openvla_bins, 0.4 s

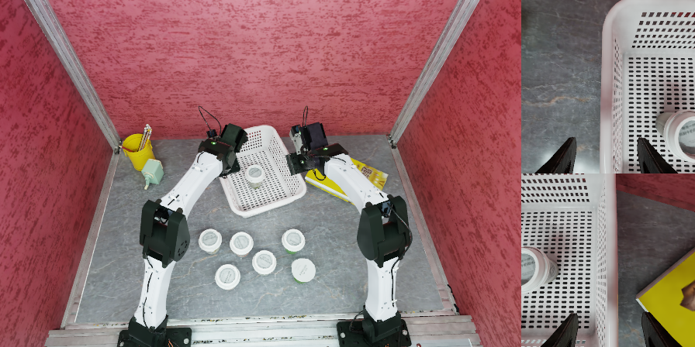R 124 -40 1064, -23 2 97, 93 -29 22, 55. L -134 -18 1045, -21 11 97, 93 -29 23, 55. Camera 1001, 1 -57 -82

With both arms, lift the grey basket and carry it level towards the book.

done
